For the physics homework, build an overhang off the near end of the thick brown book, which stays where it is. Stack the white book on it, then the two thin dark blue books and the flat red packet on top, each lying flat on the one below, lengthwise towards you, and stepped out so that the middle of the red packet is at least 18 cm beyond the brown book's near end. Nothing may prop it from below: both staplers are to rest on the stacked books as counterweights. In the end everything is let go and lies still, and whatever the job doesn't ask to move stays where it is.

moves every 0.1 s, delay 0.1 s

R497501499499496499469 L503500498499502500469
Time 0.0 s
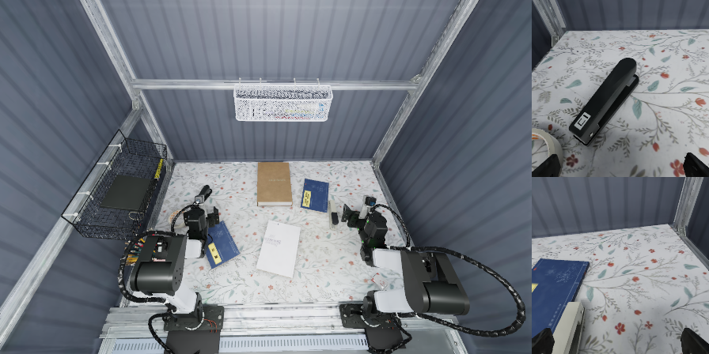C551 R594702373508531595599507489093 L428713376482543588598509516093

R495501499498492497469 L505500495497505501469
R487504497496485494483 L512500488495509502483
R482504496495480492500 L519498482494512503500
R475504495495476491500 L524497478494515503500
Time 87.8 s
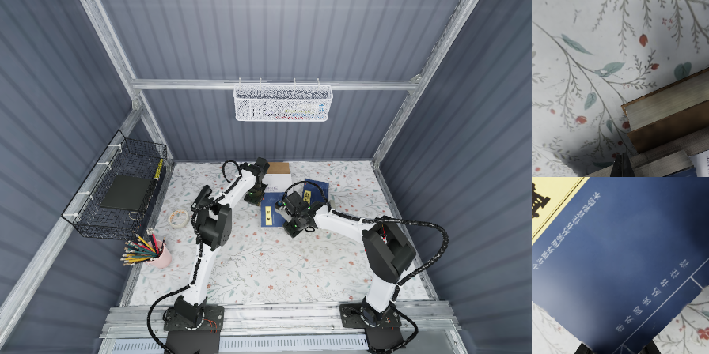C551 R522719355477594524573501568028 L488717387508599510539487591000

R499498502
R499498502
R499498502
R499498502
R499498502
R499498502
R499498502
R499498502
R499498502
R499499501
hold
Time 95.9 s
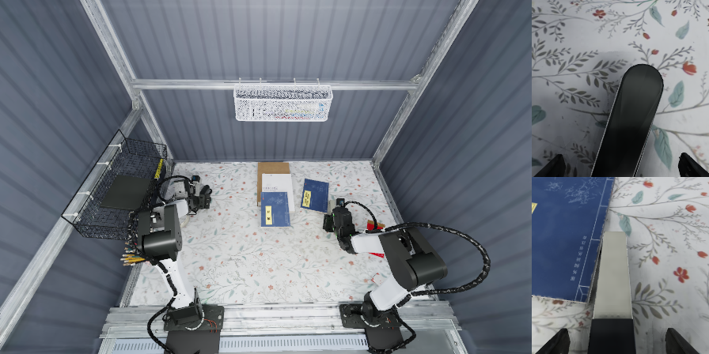C551 R575725372511564576599498488070 L419725398508575565599498490085

R498498508506500502500 L497502508505500501500
R498498506505500501500 L497501506504500501500
R498499504503500501495 L497501504503500500495
R498499504502500501495 L497501503502500500495
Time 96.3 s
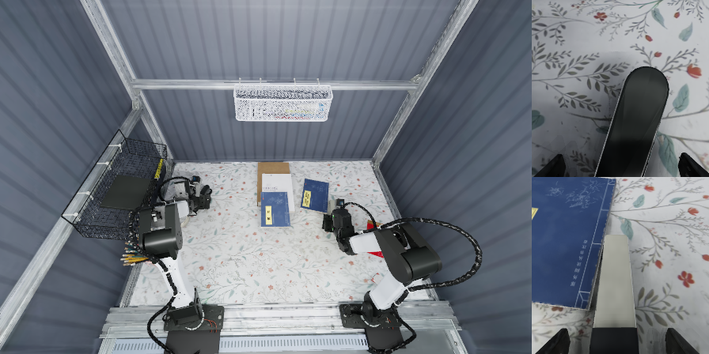C551 R575726374510561578599499488069 L419726399508573567599499490085

R499498504502500501490 L498502503501500500490
R499499503501500500490 L498502503501500500490
R499499503501500500490 L499502502501500500490
R499499502501500500490 L499499502501500500490
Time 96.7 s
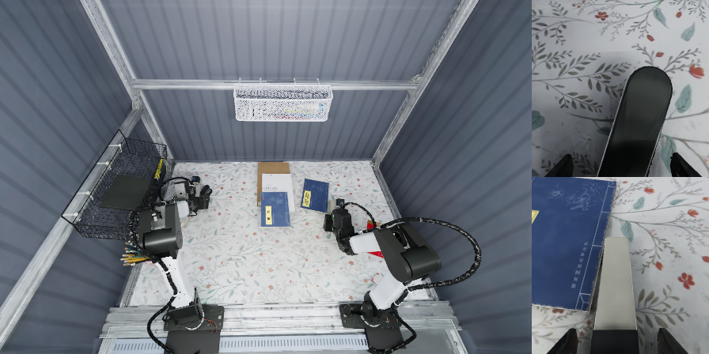C551 R575726374510561579599499488056 L418727399507573568599499490072

R499499502501500500490 L499498502501500500490
R499498502501500500490 L500499501501500500490
R499499502500500500490 L500499501501500500490
R499499501500500500490 L500499500500500500490
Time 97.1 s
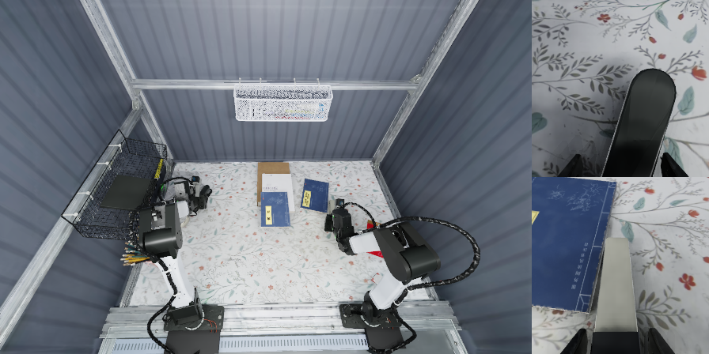C551 R575726374510560579599500488041 L418726400507573568600500490057

R499499501500500500490 L501501499500500500490
R500499501500500500490 L501501499499500500490
R500499501500500500490 L501501499499500500490
R500499501500500500490 L501501499499500500490
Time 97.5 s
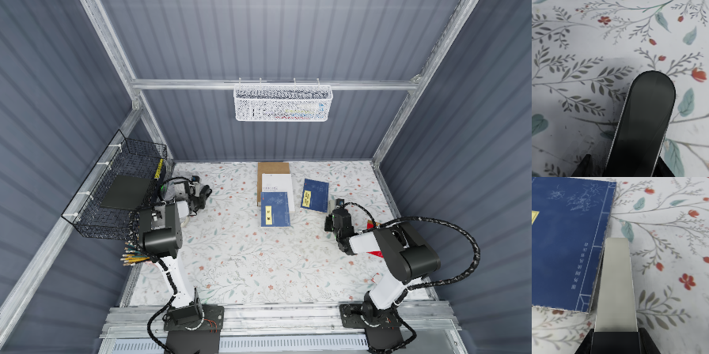C551 R575726374510560579599500488026 L418726400507572569599500490042

R499499501500500500490 L501501499499500500490
R500499501500500500495 L501501499499500500490
R500499501500500500495 L501501499499500499490
R500499501500500500495 L501501499499500499490
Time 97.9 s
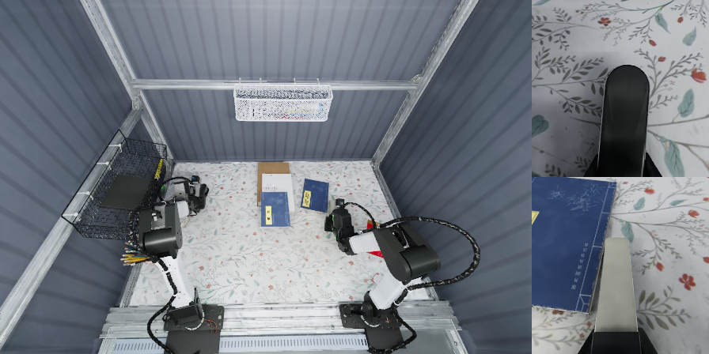C551 R575726374510560579599500488024 L418726400507572569599500490029

R499499501500500500505 L501501499499500499490
L501501499499500499495
L501501499499500500495
R501496500 L501497499499500500495
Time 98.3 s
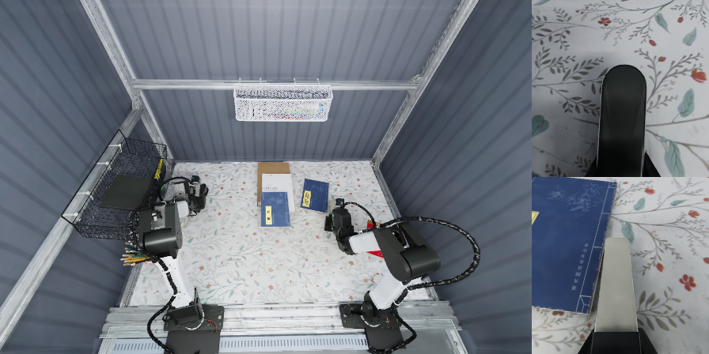C551 R575726374510561579599499488024 L418726400507572569599500490028

R501492500 L501494499499500500505
R500481500 L500483499
R500470500 L500471499
R500457500 L500457499
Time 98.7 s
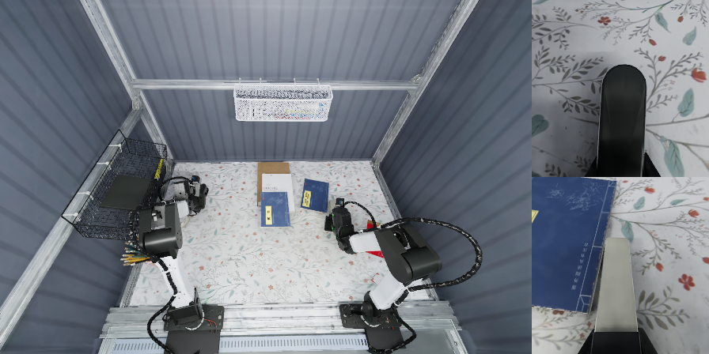C551 R575725374510562578599499488024 L418726400507573568599500490028

R499446504504500501500 L500443500
R499458504504500501500 L498445506505500501500
R499475502 L497450511509500502500
R500492499 L497458514510500502500
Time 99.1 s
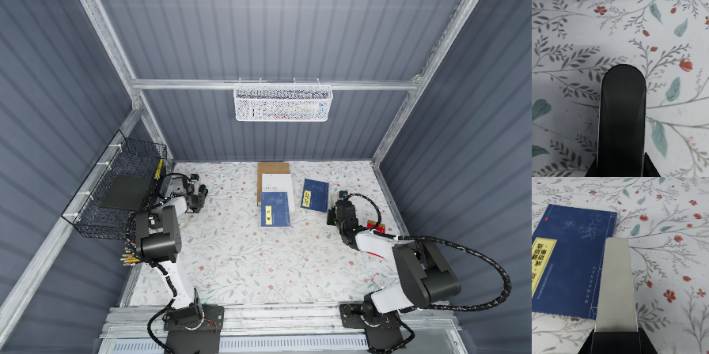C551 R575712375510561579599499488024 L419721396509578562599497490028

R501496498 L497465513510500502500
R500491502 L497465514510500502500
R500489504504501501500 L497463516511500503500
R499489504504501501500 L497465516511500502500
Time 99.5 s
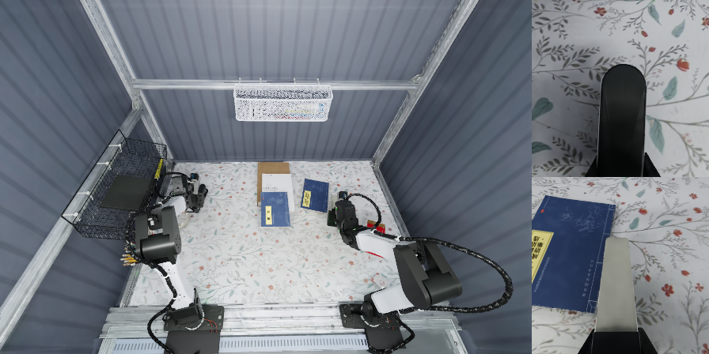C551 R575713373511563577599498488024 L419720396509579561599497490028

R500489504504501501500 L497471513509500502500
R500490504504501501500 L498483509506500501500
R500492504503501501500 L499496504
R500495503 L500502501
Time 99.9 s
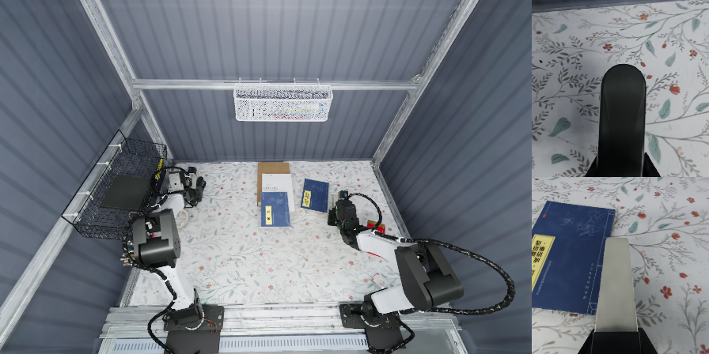C551 R575712374511562578599499487024 L418711399507573568599500490028

R499496503 L500504500
R499496503 L500504500
R499497502 L500504499
R500497502 L500505499
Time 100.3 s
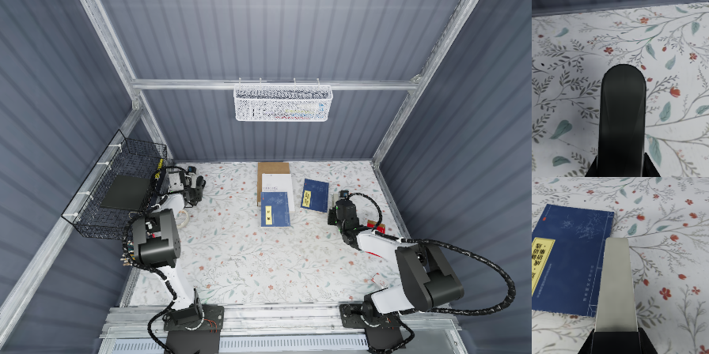C551 R575711374511561578599499487024 L418711400507572569599500490028

L500505499
L501505498
L501505498
L501505498
L501505498
L501505498
L500505498
L501505498
L500505498
L500505498
L500504499
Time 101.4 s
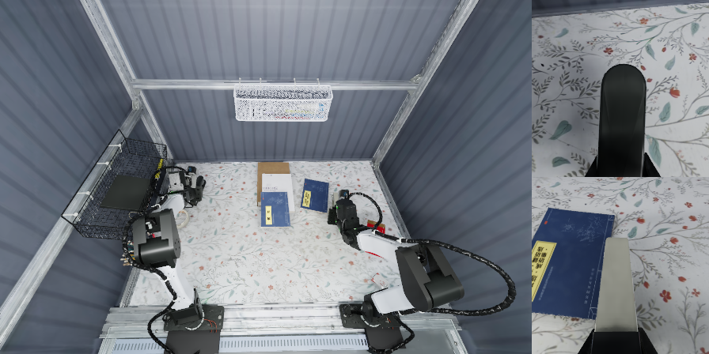C551 R575711374511561579599499487024 L418711400507572569599500490028

L500503500
L500502500
L500502500
hold
hold
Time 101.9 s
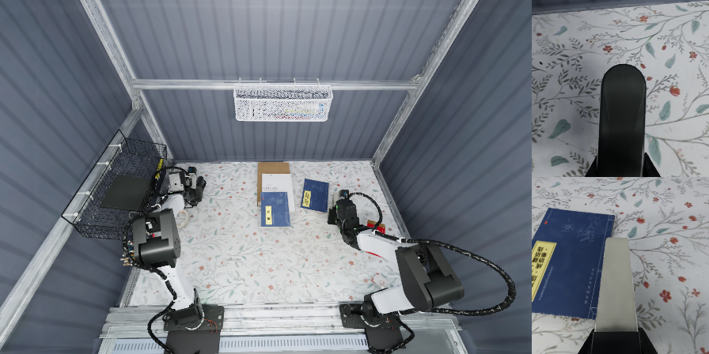C551 R575711374511561579599499487024 L418711400507573568599500490028

hold
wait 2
R492499505500495500500 L505498499500504500500
R485498510500491500500 L511497498500509500500
R474497519500486500500 L521496495500514500500
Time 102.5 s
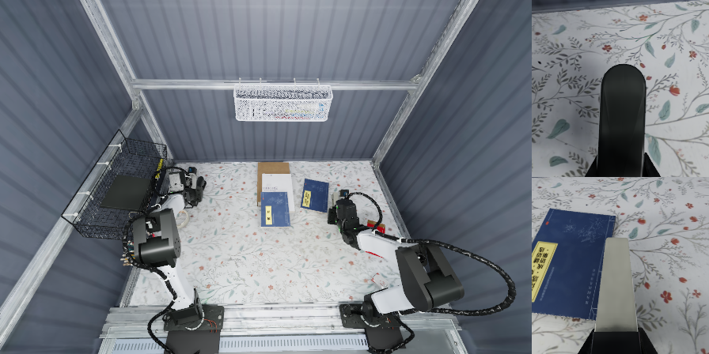C551 R574710375510560579599500488024 L418712400508573568599499489028

R466499524499483500500 L529494493500517501500
R462504524498481499500 L533493491500519501500
R459507522497480499500 L538491489499520501500
R459507522497480499500 L543488487500522501500
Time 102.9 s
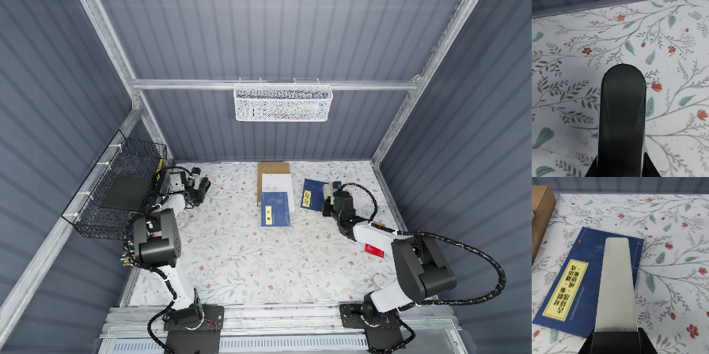C551 R566706384498558582600501502024 L424712399517572567597499477028

R460507522496481499500 L543485486500521500500
R459507521496481498500 L543481486501521500500
R459510519495481498500 L543477486502521500500
R460513517494481498500 L542476487502521500500
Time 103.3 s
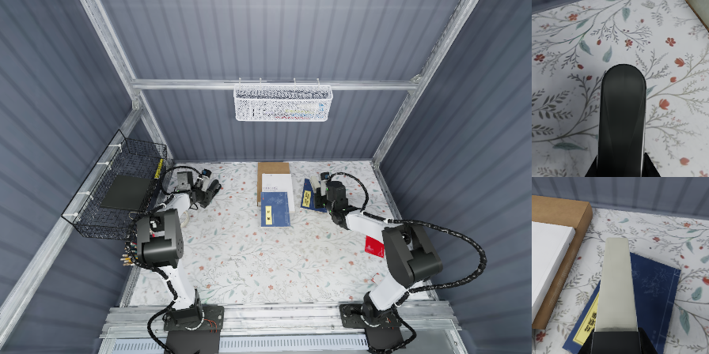C551 R554702393484556582598501519024 L435712396529574561591498459028

R460516516493481497500 L543475487503522500500
R460516516493481497500 L543473488503522500500
R461516515493481497500 L542470490504521500500
R459517515493480498500 L543467491505521500500
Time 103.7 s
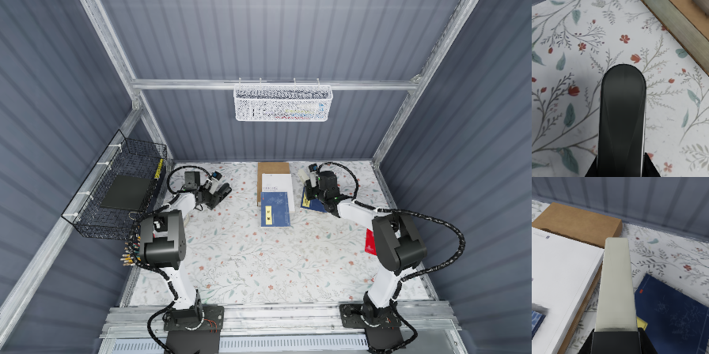C551 R543700402472555578594500534024 L446712393540575553582496443028

R459518515493480498500 L543467490505522499500
R460519514493480497500 L542468489504521499500
R459520512493480497500 L542469488503521499500
R458520512492479497500 L543471487503522499500
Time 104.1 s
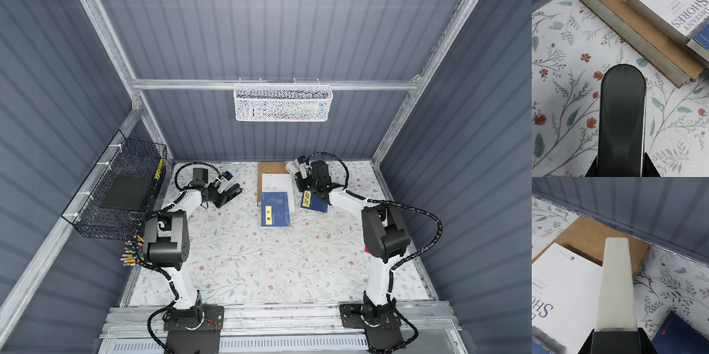C551 R532698412460555573587499549024 L457709391549574547571498429028

R459521511492480498500 L542474486502521498500
R459524511492479498500 L545477484501523498500
R459528510492478497500 L548480482500525498500
R467530504491481497500 L540484484499521498500
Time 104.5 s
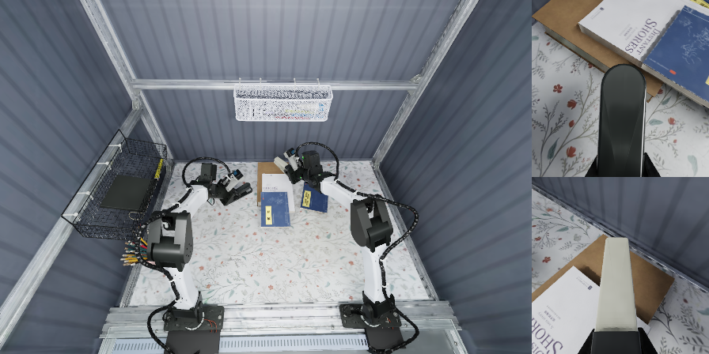C551 R520696421449555566578497562024 L468703389557572539556501417028

R476535496491484497500 L539489482497521498500
R483538489490486497500 L535492481496520499500
R486537489491488498500 L534492482496519499500
R488533490492490498500 L528492483497515498500
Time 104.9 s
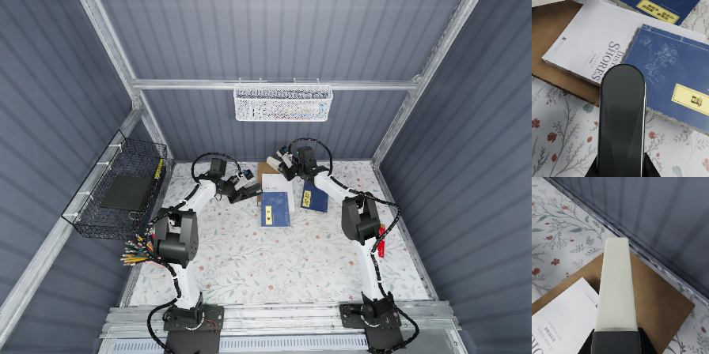C551 R514699424442556559570497571024 L478700388563572529541502409028

R491529490492493499500 L524492482496514498500
R493524490493494499500 L520492484496513498500
R494521490494495500500 L520491486497512498500
R494521490494496500500 L519491485497512498500
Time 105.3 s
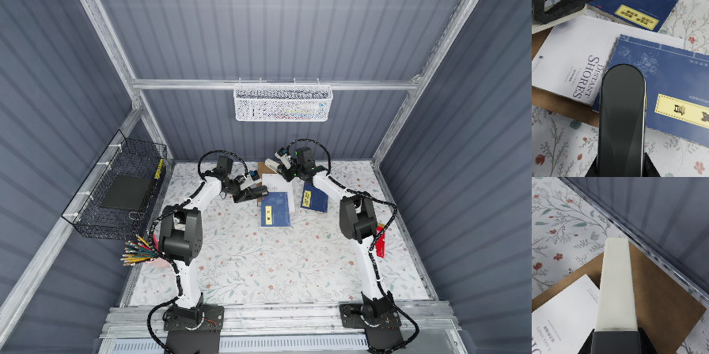C551 R513701424441557556567497574024 L484699386565573522531502405028

R495521491493496500500 L519492484496511497500
R496521491494497499500 L517492486496510497500
R497519492494497499500 L516493486496511497500
R498511495497498499500 L516493485496512498500
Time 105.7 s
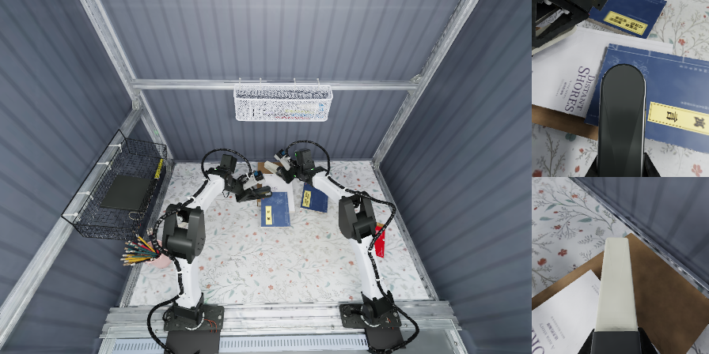C551 R512705423439559553565500576024 L487699386566573518524502403028

R498502497 L515493485496511498500
R499497499 L513493485496509497500
R500497500 L510493485495506497500
R500497501 L508493486495505497500
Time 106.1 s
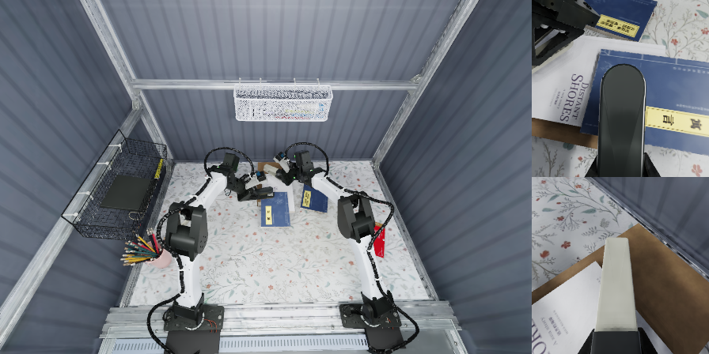C551 R512707422439561550564501577024 L489698385567573514518502402028

R501497501 L508493487496504497500
R501497501 L508493488496504497500
R501497501 L507495489496504497500
R501497501 L505495492497503498500
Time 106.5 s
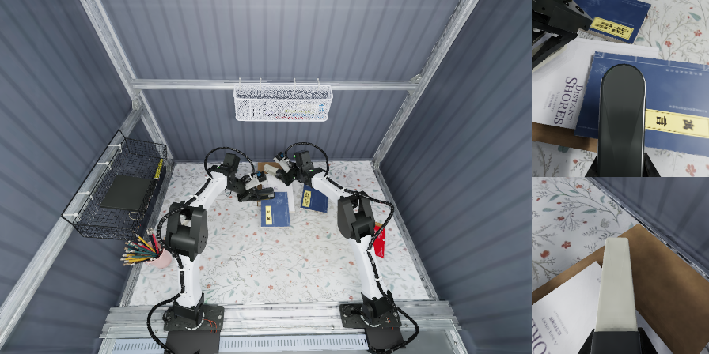C551 R512707422439561550564501577024 L491697384568572511516500401028

R501497501 L502498495
R500497501 L500501497
R500497501 L500503499
R501497501 L499502500
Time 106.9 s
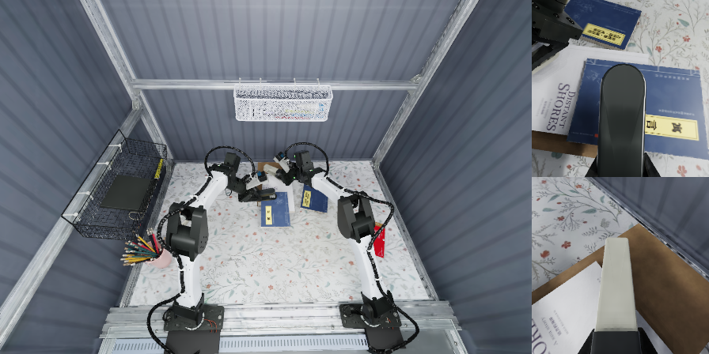C551 R512707422439561550564501577024 L492696382570571508514498401028

R500497501 L500502501
R500498501
R500498501
R501498501
R500498500
R500498501
R500498501
R500498501
R500498500
R500498500
R500498501
R500498501
R500498500
hold
R500501501500501500500
R501505500
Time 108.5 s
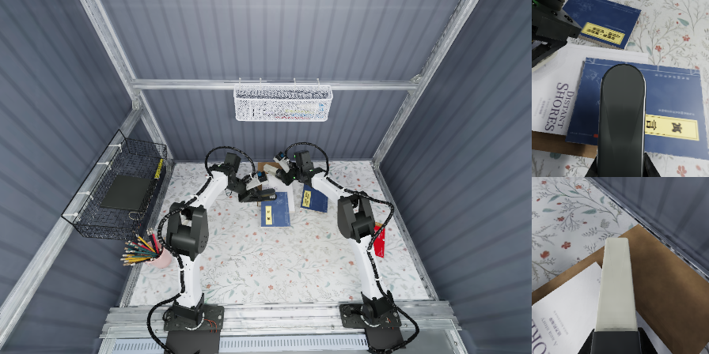C551 R512707422439561550564501577024 L492697382570571508514498401028

R501505500500502500500
R501509500
R501512499
R501511499
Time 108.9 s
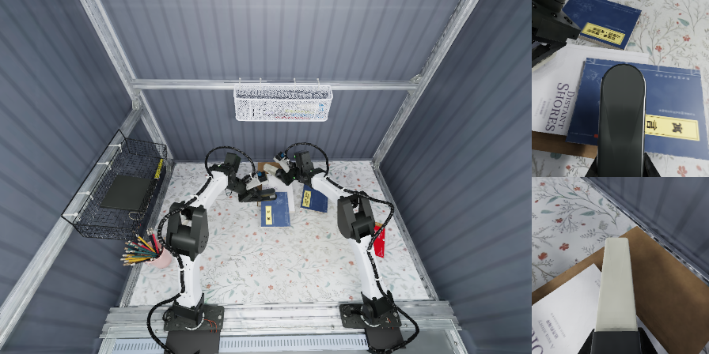C551 R512707422439560552564500576024 L492697382570571508514498401028

R501511499
R501513498
R501514498497502500500
R501514497497502499500
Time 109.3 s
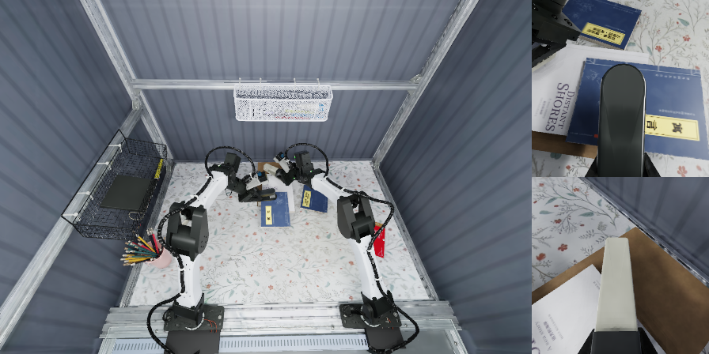C551 R512708423439559552565499576024 L492697382570571508514498401028

R501512498497502500500
R501512498497501499500
R501512497497501499500
R500512497497501499500
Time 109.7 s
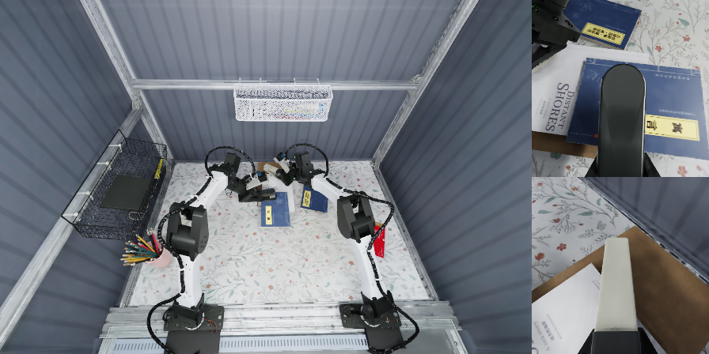C551 R512708423439559553565500576024 L492697382570571508514498401028

R500512497497501499500
R500511497
R500509498
R501507499
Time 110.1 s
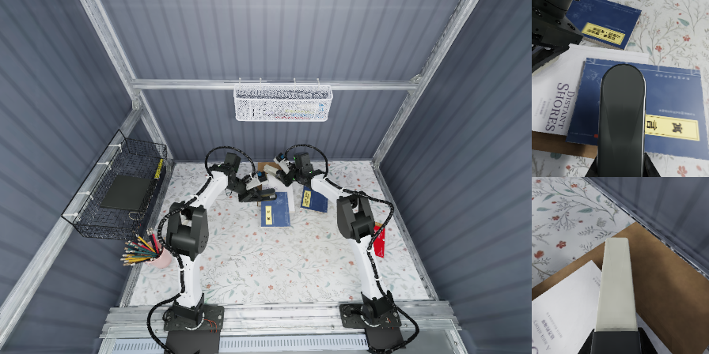C551 R512709422440560552566500575024 L492697382570571508514498401028

R501505500
R500505500
R500505500
R500505500
R500504500
R500504500
hold
